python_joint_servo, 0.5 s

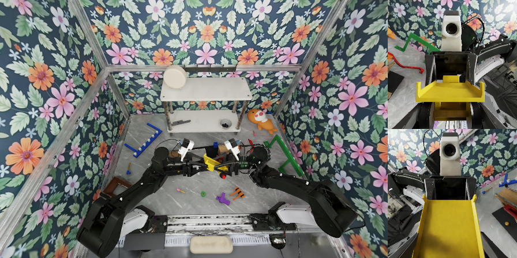R joints 31 73 27 51 -62 39, 196 -21 258, -4 100 2, 81 5 -59, 68. L joints -28 65 27 37 60 -35, 198 37 265, 4 -100 -3, -81 -4 58, 65. Camera -125 84 908, 63 -1 -78, -2 -100 0
right.servo_j([0.534, 1.282, 0.474, 0.882, -1.080, 0.682])
right.gripper.move(0.068)
left.servo_j([-0.480, 1.139, 0.479, 0.651, 1.051, -0.613])
left.gripper.move(0.065)

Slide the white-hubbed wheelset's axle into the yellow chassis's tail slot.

right.servo_j([0.532, 1.286, 0.470, 0.879, -1.083, 0.680])
right.gripper.move(0.051)
left.servo_j([-0.499, 1.170, 0.457, 0.714, 1.039, -0.634])
left.gripper.move(0.049)
